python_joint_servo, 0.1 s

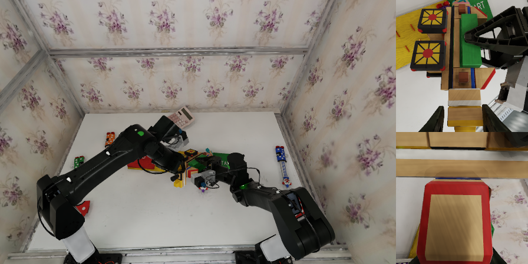R joints 21 86 29 36 -35 -76, 323 -74 136, 51 81 -29, 50 -1 86, 52. L joints -42 102 99 -66 13 -14, 273 3 202, 11 -41 -90, -54 -79 29, 45. Camera -126 -59 878, 65 -2 -76, -2 -100 1
right.servo_j([0.374, 1.498, 0.508, 0.624, -0.605, -1.327])
right.gripper.move(0.052)
left.servo_j([-0.741, 1.778, 1.735, -1.152, 0.229, -0.251])
left.gripper.move(0.045)

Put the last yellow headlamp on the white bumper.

right.gripper.move(0.011)
left.servo_j([-0.714, 1.737, 1.816, -1.287, 0.225, -0.231])
left.gripper.move(0.052)
